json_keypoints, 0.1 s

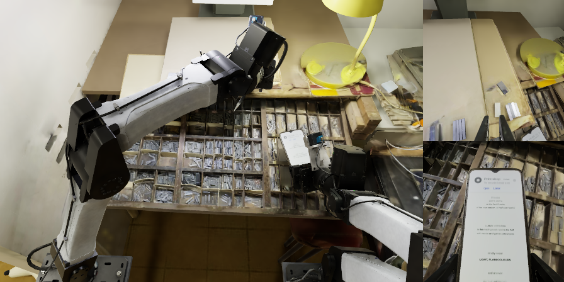R 289 -267 71, 74 17 -66, 25 -97 4, 77. L 442 -109 287, 82 -26 -51, -23 -97 11, 14. Camera -104 -12 736, 58 1 -82, 3 -100 1
{"right": {"points": [200.4, -286.5, 149.4, 276.3, -219.7, 68.7, 300.9, -313.4, 72.5]}, "left": {"points": [343.7, -77.7, 349.1, 438.0, -124.8, 289.3, 445.9, -92.4, 285.6]}}

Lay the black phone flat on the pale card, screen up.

{"right": {"points": [203.1, -272.4, 181.7, 265.1, -200.0, 97.0, 301.8, -277.9, 101.1]}, "left": {"points": [318.2, -34.6, 367.4, 398.1, -112.8, 310.4, 425.8, -44.8, 303.6]}}
